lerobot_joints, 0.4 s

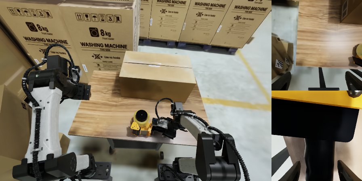R joints 2 80 39 -44 -15 -73, 214 -180 35, 7 27 -96, 97 -25 0, 63. L joints 12 78 98 -85 5 11, 276 275 310, 44 0 -90, 0 -100 -1, 94. Camera -82 6 806, 62 0 -78, 3 -100 2
{"right_j1.pos": 1.8, "right_j2.pos": 80.0, "right_j3.pos": 38.5, "right_j4.pos": -43.9, "right_j5.pos": -15.3, "right_j6.pos": -73.4, "right_grip.pos": 67, "left_j1.pos": 12.2, "left_j2.pos": 77.9, "left_j3.pos": 98.2, "left_j4.pos": -84.5, "left_j5.pos": 5.1, "left_j6.pos": 11.0, "left_grip.pos": 100}

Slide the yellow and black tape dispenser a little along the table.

{"right_j1.pos": 1.8, "right_j2.pos": 80.0, "right_j3.pos": 38.5, "right_j4.pos": -44.0, "right_j5.pos": -15.3, "right_j6.pos": -73.2, "right_grip.pos": 22, "left_j1.pos": 12.2, "left_j2.pos": 77.9, "left_j3.pos": 98.2, "left_j4.pos": -84.5, "left_j5.pos": 5.1, "left_j6.pos": 11.0, "left_grip.pos": 100}
